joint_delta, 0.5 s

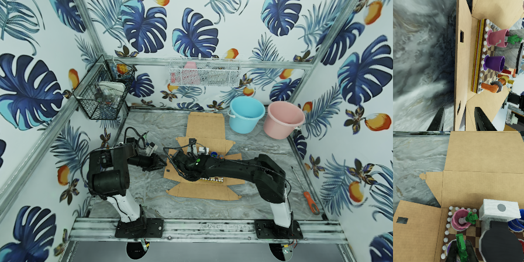R joints 65 120 88 -29 48 51, 313 84 122, 80 0 -60, 0 -100 0, 10. L joints 19 98 50 -41 49 10, 286 241 65, 15 -74 -66, 0 -67 75, 34. Camera -135 84 854, 64 -2 -76, 0 -100 3

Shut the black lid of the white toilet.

R504513505506520499493 L511519523486519531499
